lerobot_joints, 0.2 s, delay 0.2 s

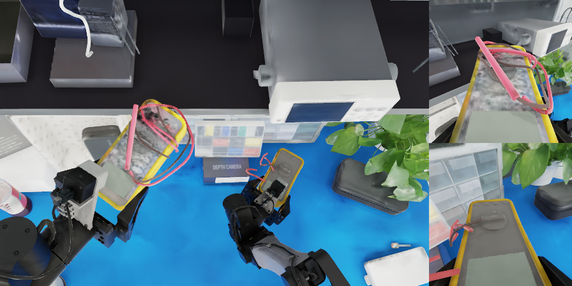R joints 29 87 26 23 62 40, 326 -211 101, 75 -59 -31, -63 -77 -7, 86. L joints -11 58 109 -62 23 6, 205 124 528, 81 -55 -20, -56 -83 -3, 82. Camera 4 3 1082, 43 -5 -90, -2 -100 4
{"right_j1.pos": 29.3, "right_j2.pos": 87.3, "right_j3.pos": 25.5, "right_j4.pos": 23.2, "right_j5.pos": 61.8, "right_j6.pos": 39.7, "right_grip.pos": 94, "left_j1.pos": -11.2, "left_j2.pos": 57.9, "left_j3.pos": 108.5, "left_j4.pos": -62.1, "left_j5.pos": 22.9, "left_j6.pos": 6.1, "left_grip.pos": 89}

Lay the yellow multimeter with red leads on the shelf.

{"right_j1.pos": 28.2, "right_j2.pos": 96.9, "right_j3.pos": 22.4, "right_j4.pos": 36.1, "right_j5.pos": 66.2, "right_j6.pos": 35.9, "right_grip.pos": 49, "left_j1.pos": -10.8, "left_j2.pos": 58.2, "left_j3.pos": 107.5, "left_j4.pos": -62.2, "left_j5.pos": 22.6, "left_j6.pos": 4.6, "left_grip.pos": 44}
